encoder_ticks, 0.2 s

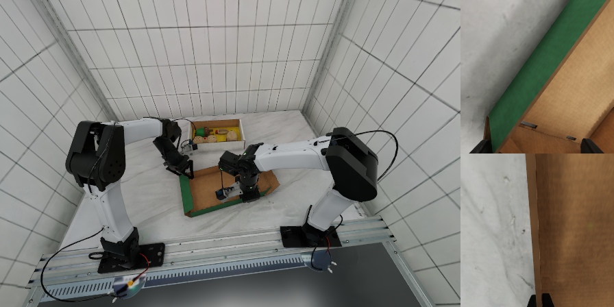R joints 59 91 55 -54 2 -45, 158 -99 37, 2 -2 -100, 99 15 2, 3. L joints -19 111 78 -67 25 22, 277 135 55, -28 -36 -89, -55 -70 45, 63. Camera -164 -1 675, 66 -7 -75, -11 -99 0
2723,3085,2678,1429,2068,1538,3,1836,3311,2941,1288,2336,2294,63

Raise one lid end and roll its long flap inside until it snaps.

2722,3085,2678,1429,2068,1538,0,1829,3314,2941,1265,2368,2308,62
